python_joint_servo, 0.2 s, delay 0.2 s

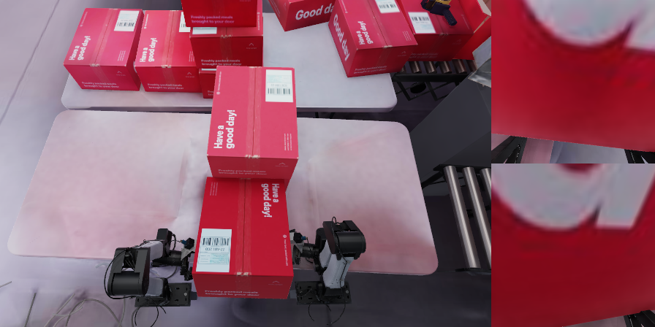R joints 1 114 1 73 -74 -25, 173 -142 46, 18 97 -18, 94 -22 -25, 94. L joints 0 91 17 -33 74 80, 117 148 63, -8 -96 -26, -90 -5 44, 95. Camera -17 0 1248, 42 -1 -91, -1 -100 1
right.servo_j([0.022, 1.997, 0.012, 1.269, -1.295, -0.439])
right.gripper.move(0.094)
left.servo_j([0.001, 1.585, 0.300, -0.572, 1.295, 1.392])
left.gripper.move(0.095)

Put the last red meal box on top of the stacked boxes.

right.servo_j([0.033, 1.952, 0.021, 1.349, -1.359, -0.376])
left.servo_j([0.001, 1.556, 0.276, -0.217, 1.423, 1.080])
